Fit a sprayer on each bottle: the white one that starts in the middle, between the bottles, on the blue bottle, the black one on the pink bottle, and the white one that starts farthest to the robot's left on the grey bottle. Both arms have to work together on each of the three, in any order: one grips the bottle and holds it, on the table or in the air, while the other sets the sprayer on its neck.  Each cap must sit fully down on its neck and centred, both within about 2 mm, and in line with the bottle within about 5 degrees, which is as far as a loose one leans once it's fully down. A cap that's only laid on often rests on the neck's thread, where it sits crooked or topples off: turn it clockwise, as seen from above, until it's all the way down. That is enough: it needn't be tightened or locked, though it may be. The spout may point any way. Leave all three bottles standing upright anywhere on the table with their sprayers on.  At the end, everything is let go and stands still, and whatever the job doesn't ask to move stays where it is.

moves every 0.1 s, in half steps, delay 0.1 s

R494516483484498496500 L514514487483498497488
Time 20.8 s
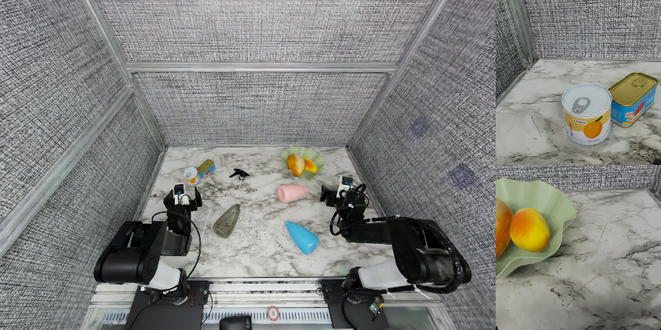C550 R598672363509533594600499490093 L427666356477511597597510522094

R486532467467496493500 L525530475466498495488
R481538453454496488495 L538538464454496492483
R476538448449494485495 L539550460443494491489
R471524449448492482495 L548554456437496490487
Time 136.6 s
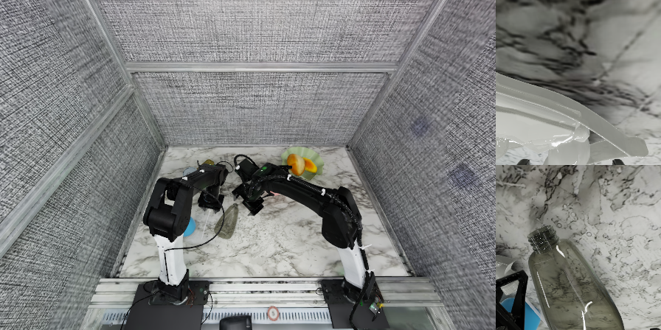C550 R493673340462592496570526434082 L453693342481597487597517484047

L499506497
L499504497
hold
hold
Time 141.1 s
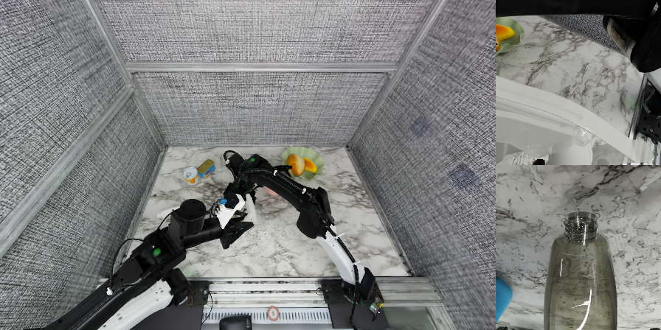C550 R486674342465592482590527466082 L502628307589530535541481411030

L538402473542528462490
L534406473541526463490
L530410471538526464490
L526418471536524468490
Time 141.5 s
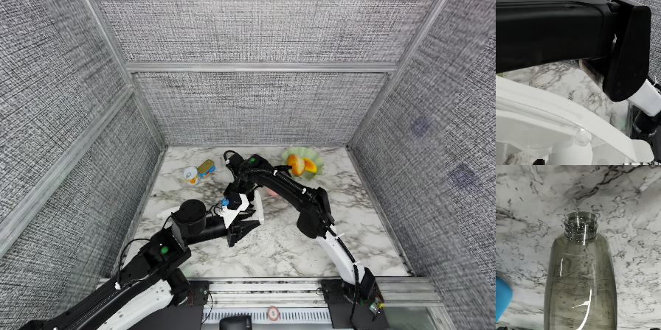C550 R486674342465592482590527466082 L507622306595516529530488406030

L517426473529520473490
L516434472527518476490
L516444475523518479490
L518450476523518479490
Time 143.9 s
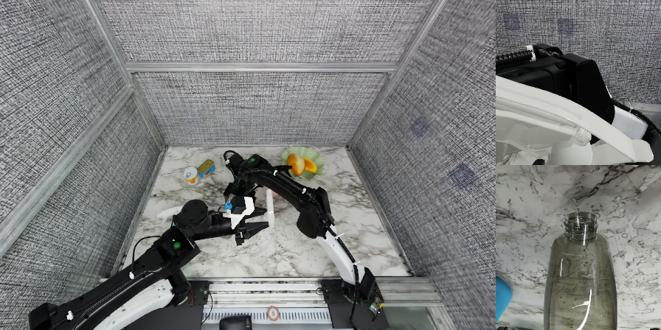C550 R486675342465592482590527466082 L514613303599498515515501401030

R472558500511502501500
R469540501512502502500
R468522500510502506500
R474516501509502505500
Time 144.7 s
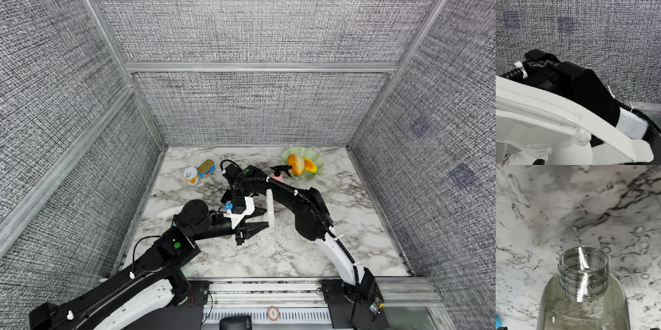C550 R482687341466593485589528465082 L515613303599499515515500401030

R492512493
R492512493
R493518492501498498500
R494518490
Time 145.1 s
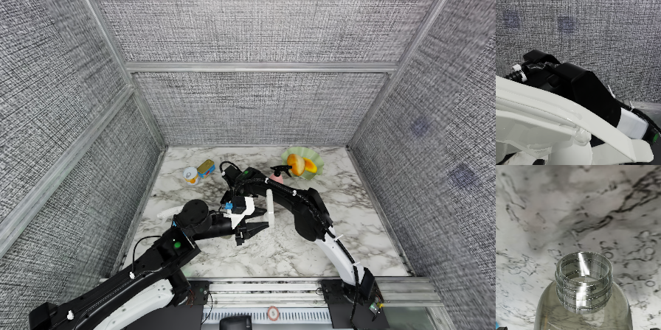C550 R481688341465593486590528465082 L515613303599499515515500401030

R496514491
R495508493
R497504494
R496504495
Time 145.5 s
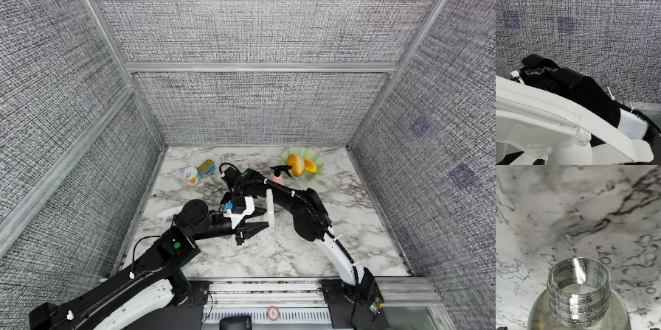C550 R481690340466593485590527466082 L515613303599499515515500401030

R496504495
R497504494
R500504496
R501504498
hold
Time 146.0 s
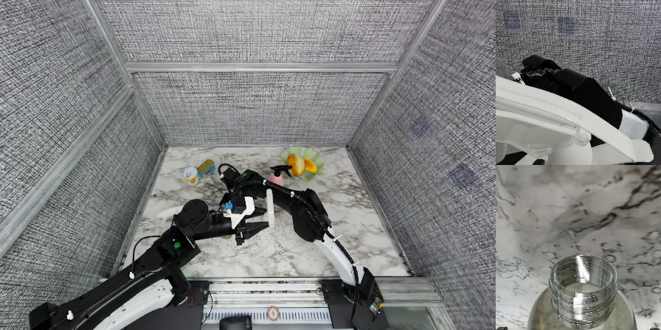C550 R480690339467593485590527466082 L515613303599499515515500401030

hold
hold
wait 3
R500498500500500500460
R500498500500500500460
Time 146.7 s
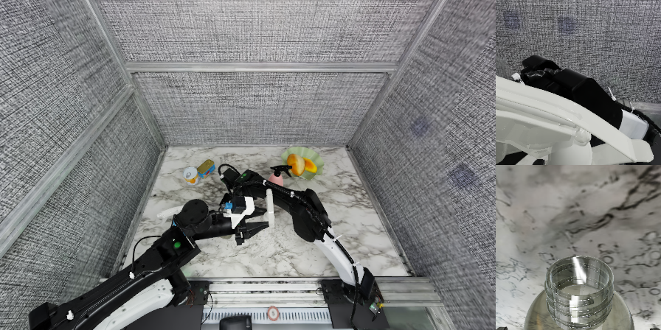C550 R480691339467593485590527466073 L515613303599499515515500401030

R500498500500500500460
R500498500500500500460
R500498500500500500460
R500498500500500500460
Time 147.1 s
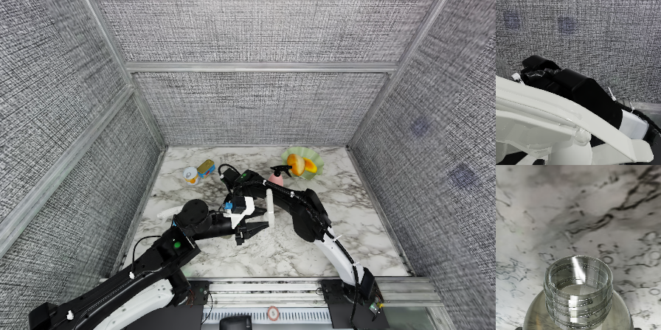C550 R480691339467593485590527466061 L515613303599499515515500401030

R506468506503498502490 L484504484488504500490
R511438509508494502490 L467510470478508502490
R515410515513492505490 L453516453470512504490
R511414513513490505490 L461522462473512503490
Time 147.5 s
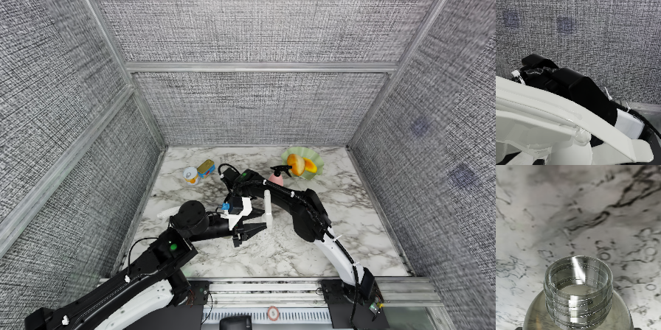C550 R481689339468594486591526467061 L512612301599498515515498401030

R508418518523486513490 L458530456468514505490
R506422526533482519490 L452534450465516506490
R506432526533484519490 L455538457465514506490
R504432534540482522490 L451530448466516504490
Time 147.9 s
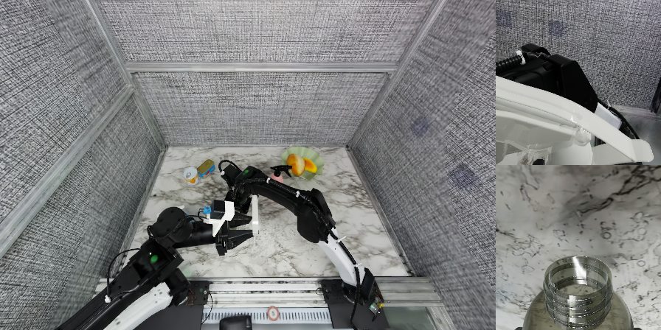C550 R483683340467594490592529474061 L503610295599496512511490401030

R504434539544480524490 L446520440467520502490
R506442535540480522490 L454526447469520503490
R506432538545476525490 L452514464477510501490
R508426539553472528490 L452506480485502498490
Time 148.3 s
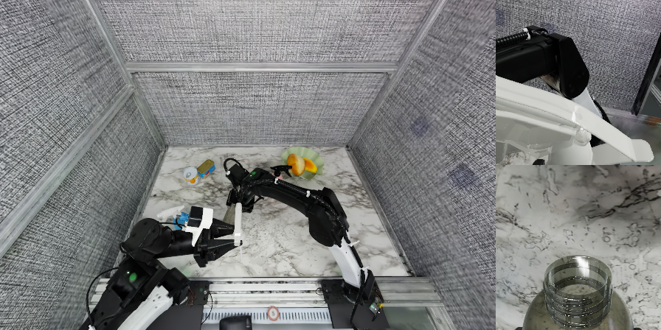C550 R485680341462593499592537486061 L494608288599494509508483402030

R514426536554472526490 L482504515498494499490
R509422537556472527490 L518500533511494501490
R502426538552476527490 L542502540517496503490
R505428537552474527490 L557500557521494503490
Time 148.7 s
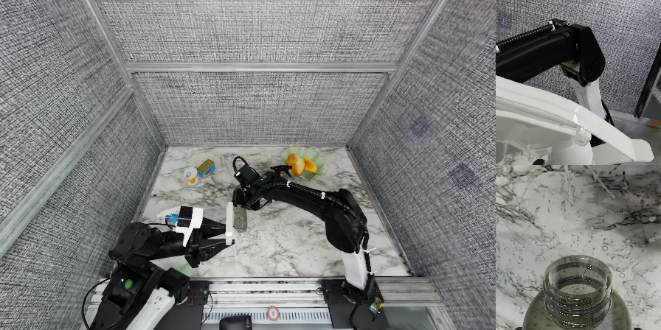C550 R489675343455589510589545504061 L492607290599493511510483402030

R508428534553472528490 L564494561529492502490
R505432532546478524490 L548488545526494499490
R504426530550476526490 L552486543528496500490
R503420527555472529490 L555484540529496498490
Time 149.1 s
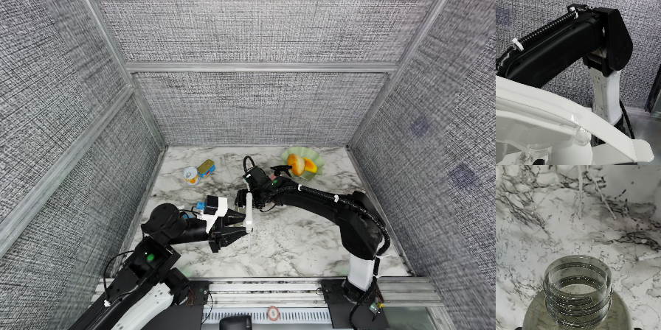C550 R492672344448583519585548521061 L502609298599497511511489401030

R503430520545476525490 L543482529524498498490
R505426519549476527490 L548496529519498499490
R502422517554472530490 L548500529516498500490
R509424500558468532490 L551508515513500498490
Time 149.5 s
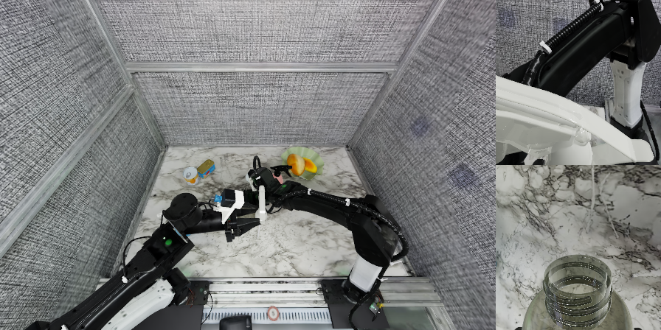C550 R496669345441576527579549537061 L510610303599499511511496401030

R510420494561466534490 L548516504510502499490
R505414487565464536490 L528516500506500497490
R504414481566462537490 L510508499506498497490
R502416471567462540490 L500504500505498496490
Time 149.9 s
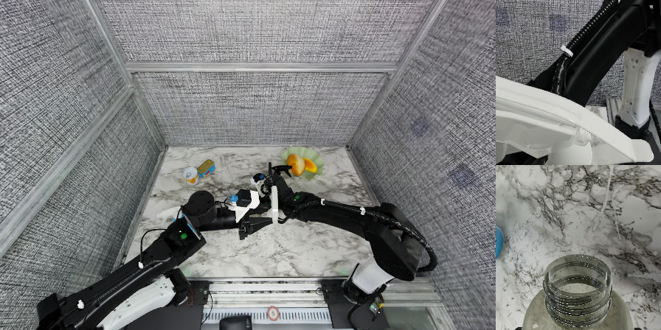C550 R501668341430565531568546557061 L517613305600500509509498400030

R504418463567462540490 L499506497
R506420453567462540490 L500510496
R507420447567462540490 L500512496
R507420438569462541490 L500510496
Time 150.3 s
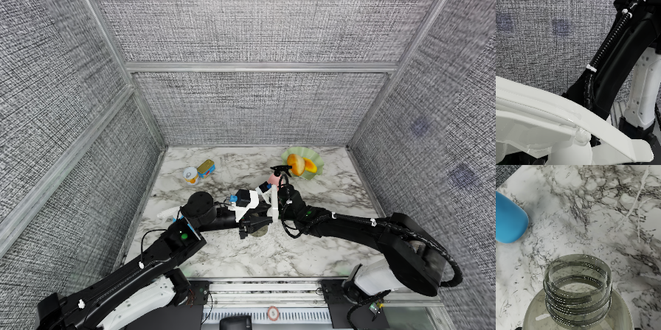C550 R504667333419550531553539575061 L518612305599498510510500401030

R509422431569462541490 L500504496
R508424424569462541490
R509426418570462544490
R503426442557472537490
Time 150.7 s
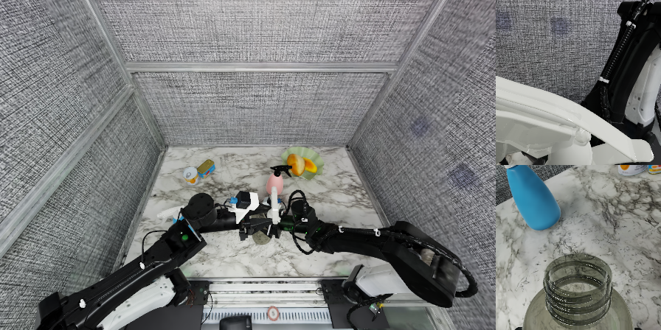C550 R508666322410534526536527589061 L518613305599498510510500401030

R504432440552472534490
R502438444547474531490
R509456439543476526490
R504462452532482520490
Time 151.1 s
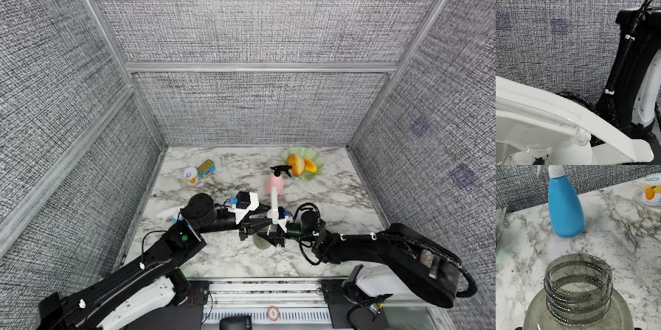C550 R510664313404521521524514596061 L518613305599498510510500401030

R504466461529484518490
R502468467525486516490
R506478464522486514490
R505482466521486512490
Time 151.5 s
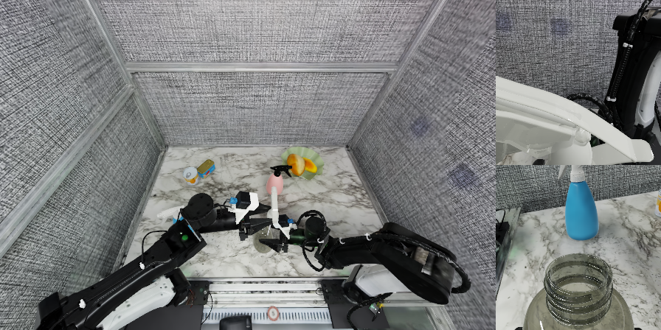C550 R511664309403516517518508598061 L518613304599498510510500401030

R504480468521486512490
R503478470520488513490
R503478470518488513490
R505480471518488513490
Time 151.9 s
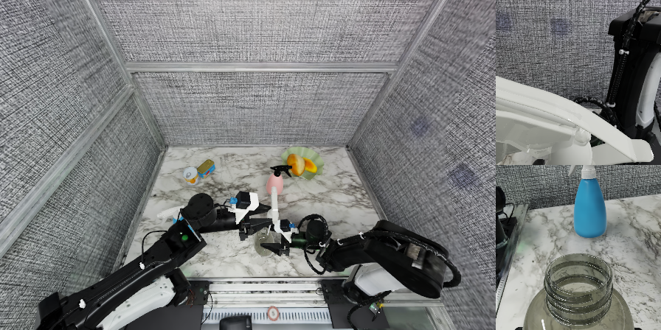C550 R512666306402515514515506599061 L518613304599498510510500401030

R503476474518490513490
R503474479516492512490
R501472482515494511490
R501472487515494511490
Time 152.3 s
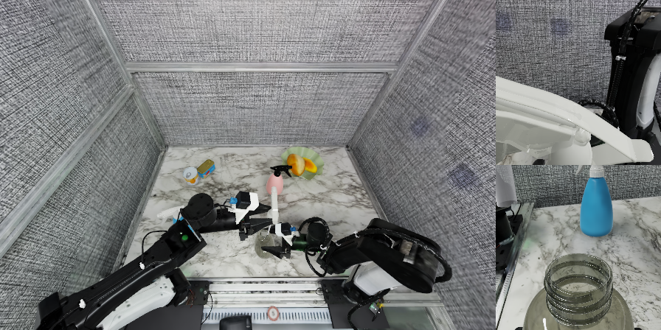C550 R513667304402514512512504599061 L518613304599498510510500401030

R502472488513494510490
R502472488513494510490
R502474488513494510490
R501474489511496509490
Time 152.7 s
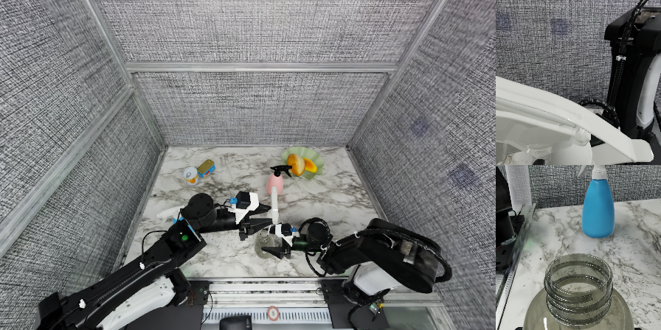C550 R513666303401513511511503599061 L518613304599498510510500401030

R501478494509498508490
R499484497506498506490
R499494497
hold
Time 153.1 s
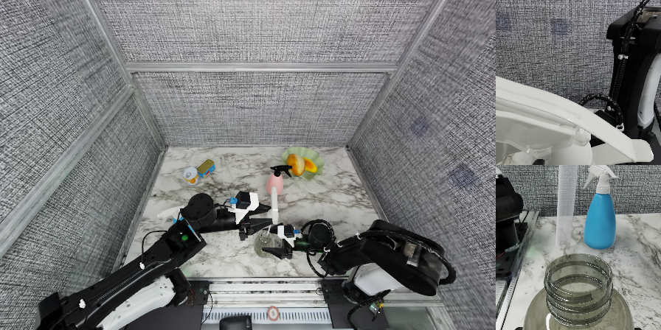C550 R513663302401509510510498600061 L518613304599498510510500401030

R500504500
R500506500
R500506500
R500506500
R500506500
R501506503
R501506503
R499506502
R501504503
R501502503
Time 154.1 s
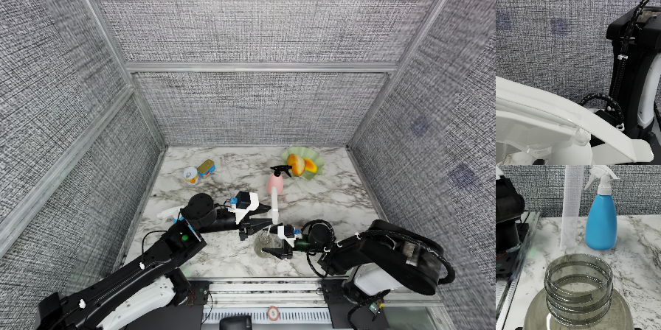C550 R513663302401509509509498600061 L518613304599498510510500401030

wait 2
L495504502503502499490
L488508505504502497490
L488516505506502494490
L487514507509500491490
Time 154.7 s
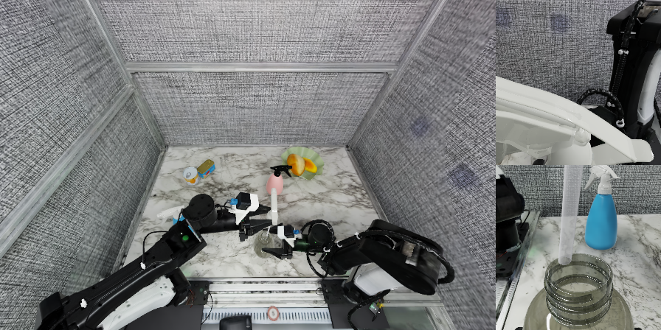C550 R513663302401509509509498600061 L517616305599499510510499401031

L490524501511500488490
L492534498515500485490
L493550496513502489490
L497554498510502490490
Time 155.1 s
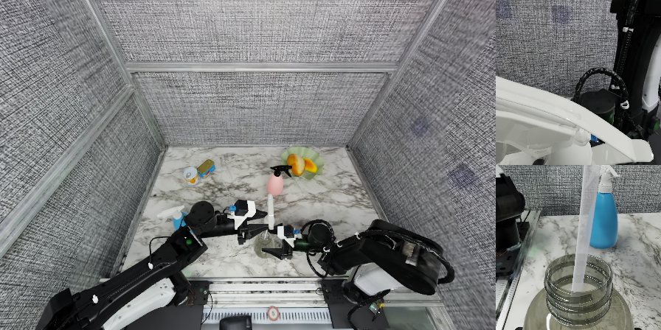C550 R513663302401509509509499600061 L516626305599499511511500401031

L498544499509502491490
L497532498509502491490
L497518498509502491490
L498510499509502491490
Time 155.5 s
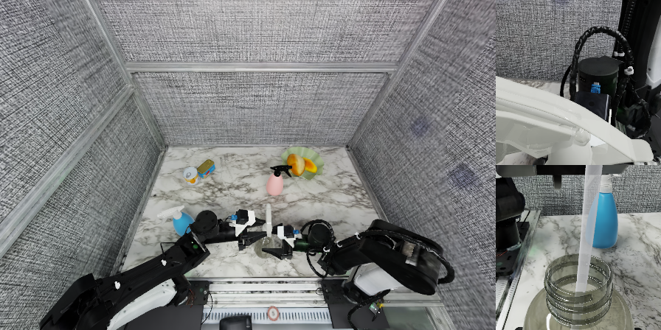C550 R513663302401509509509499600061 L516638304599500510510498401031

L497508501507500492490
L497504501506500494490
L497502501506502494490
L499500502506502494490
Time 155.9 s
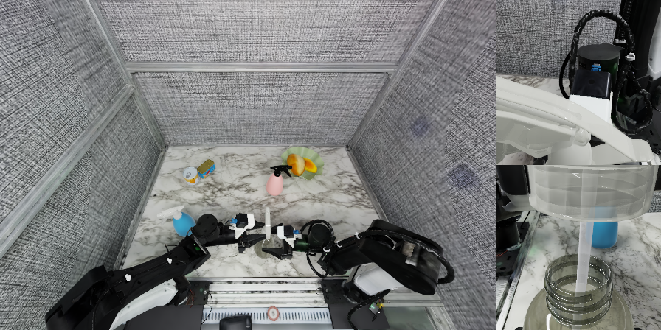C550 R513663302401509509509499600061 L516643304599500510510498401031

L499502502505500496490
L497502501505500496490
L497500501505500496490
L499498502505500496490
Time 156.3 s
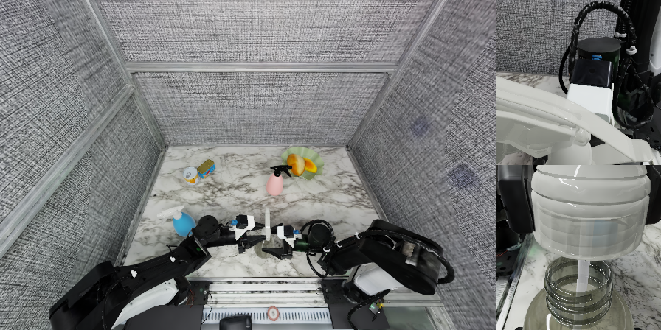C550 R513663302401509509509499600061 L516645304599501510510498401031

L499494502505500496490
L499490502506500494490
L499488502506502494490
L499490502505502496490
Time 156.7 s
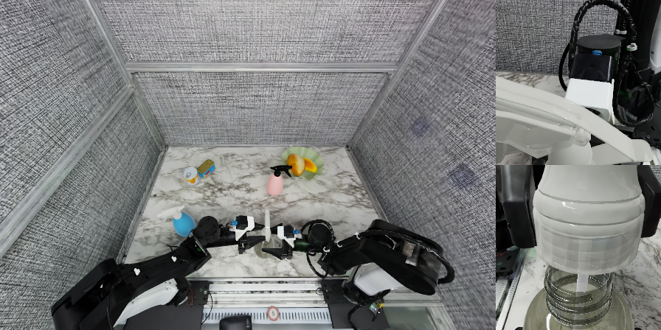C550 R513663302401509509509499600061 L516646304599500510510498401031

L499488502
L497490501
L499490502
L499494502
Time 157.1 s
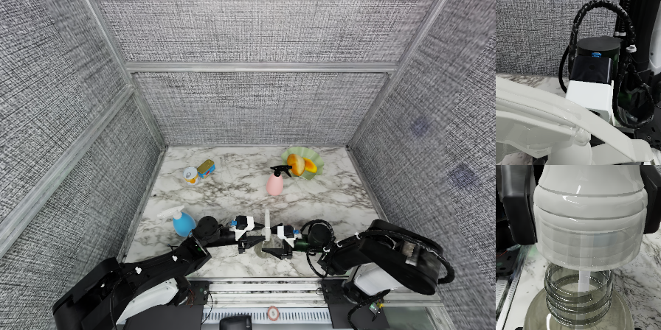C550 R513663302401509509509498600061 L515646304599499510510499400031

L500496500
hold
hold
hold
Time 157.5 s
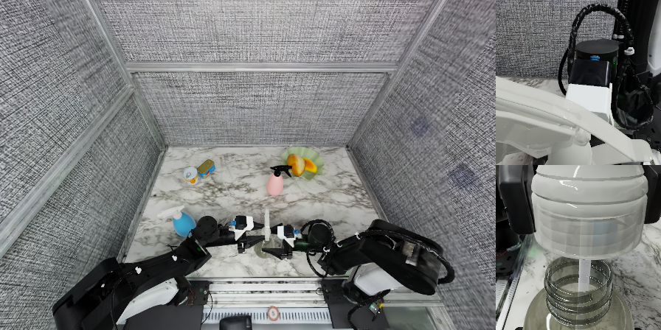C550 R513663302401509509509498600061 L515645304600498509509500400031

L499504497501498498490
L497508494503498495490
L497516494
L498522495
L500518496
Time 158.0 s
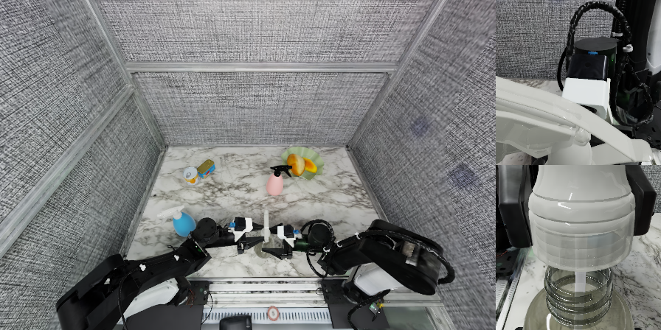C550 R513663302401509509509498600061 L515647304600497509509501400031

L499512497
L499516490501502498490
L499520486501506498490
R500502488500486500490 L499522481500518500490
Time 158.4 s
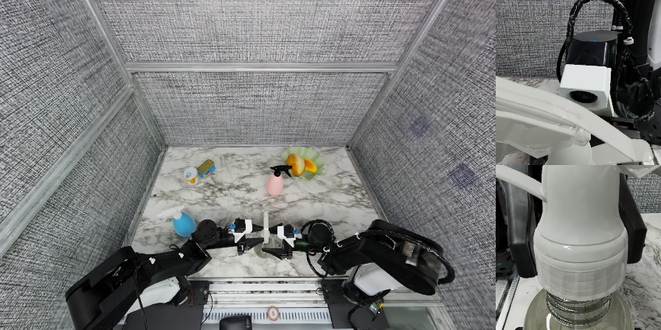C550 R513663302401509509509498600061 L515649304600497509509502400031

R499504481501474498490 L500520479499524502490
R501504478501470498490 L499514477499528502490
R500502488500474500490 L498512487498522503490
R499502497502482501490 L500514496495518504490
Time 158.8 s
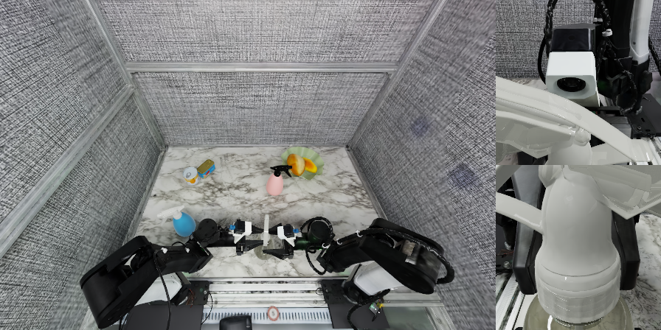C550 R513663300400509500499499600061 L515651302600496500500503400031

R499502506502486501490 L500516504494512506490
R500502509503490499490 L501516507494510506490
R500500504503492499490 L501516503494506506490
R500502500503494499490 L500518500492504507490
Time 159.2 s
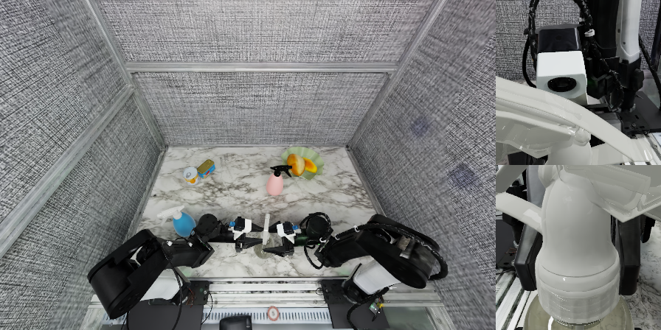C550 R513663301401509494494499600061 L515651303600496494495504400031

L502518497492504507490
L501518498492502507490
L502516501492502507490
L502516501492500507490
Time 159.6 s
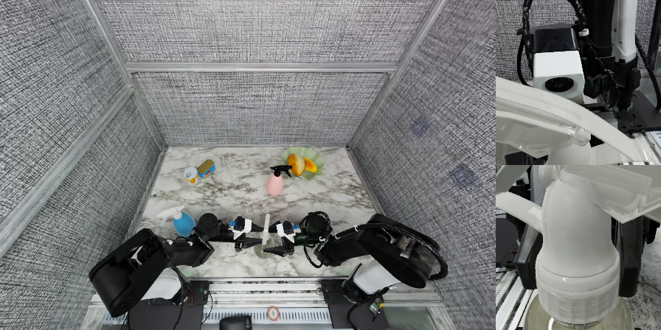C550 R513663301401510492492499600061 L515651303600496493493504400031

L502516501492500507490
L500516500493500505490
L500514500494500503490
L500512500
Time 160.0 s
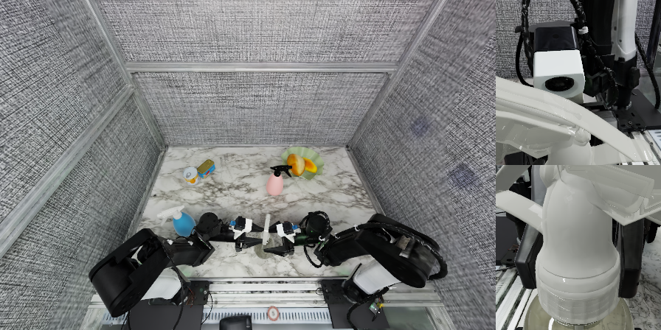C550 R513664301401510492492499600061 L515652303600497492492502400031

R499494502 L500508500
R497492501 L498504499
R497490501 L498504499
R499490502 L498504499
R499492502 L498504499
R497492501 L499504497
R499492502 L499504497
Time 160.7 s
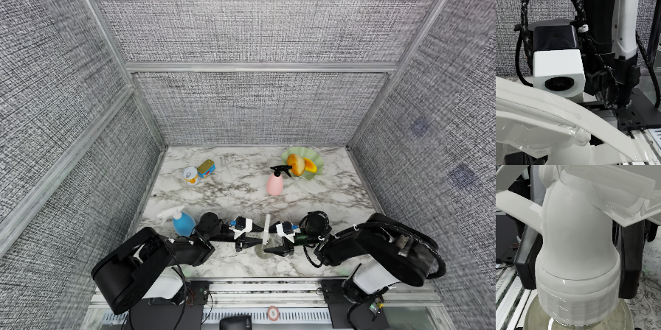C550 R513664301401511492492500600061 L515652303600497492492502400031

R499492502 L498504499
R499494502 L498506499
R499494502 L498506499
R500494500 L499506497
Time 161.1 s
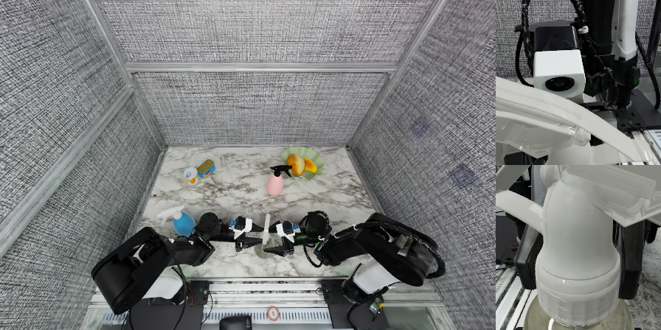C550 R513664301401510492491499600061 L515652303600497492492502400031

R500496500 L501508498
R502500492499486502490 L499508490498514503490
R504502484499474502490 L496508482498524503490
R505502480500468500490 L496508479498532503490
